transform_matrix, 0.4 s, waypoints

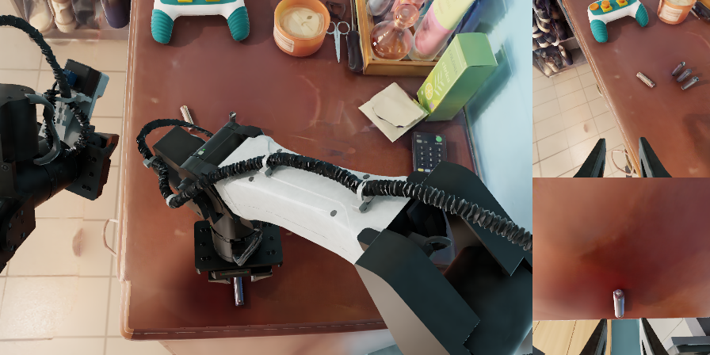R 165 -28 41, -23 -6 -97, 6 -100 5, 29. L 326 148 123, 68 -32 -66, -42 -91 1, 30. Camera 10 -6 732, 39 -8 -92, -4 -100 7
right matrix: 0.972 0.056 -0.228 0.165 0.044 -0.997 -0.057 -0.028 -0.231 0.045 -0.972 0.041; gripper: 0.029
left matrix: 0.601 -0.417 0.681 0.326 -0.270 -0.909 -0.318 0.148 0.752 0.007 -0.659 0.123; gripper: 0.030

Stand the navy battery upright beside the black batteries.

right matrix: 0.955 0.056 -0.290 0.169 0.048 -0.998 -0.036 -0.023 -0.292 0.020 -0.956 0.013; gripper: 0.030
left matrix: 0.602 -0.417 0.681 0.326 -0.270 -0.909 -0.318 0.148 0.752 0.008 -0.659 0.123
